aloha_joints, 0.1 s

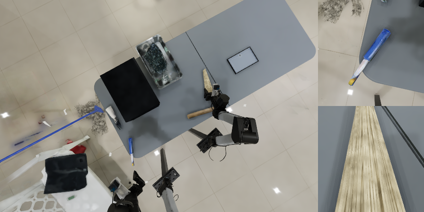R joints -45 108 29 46 -10 -8, 307 -499 17, 70 -46 -54, -54 -84 1, 63. L joints 13 77 99 -84 6 11, 277 278 319, 48 1 -88, 1 -100 0, 95. Camera 439 -65 960, 3 -4 -100, -66 -75 1
[0.235, 1.347, 1.720, -1.460, 0.101, 0.190, 1.00, -0.788, 1.891, 0.500, 0.804, -0.180, -0.139, 0.67]

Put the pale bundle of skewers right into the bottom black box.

[0.235, 1.347, 1.720, -1.460, 0.101, 0.190, 1.00, -0.671, 1.573, 0.405, 0.445, -0.040, -0.052, 0.25]
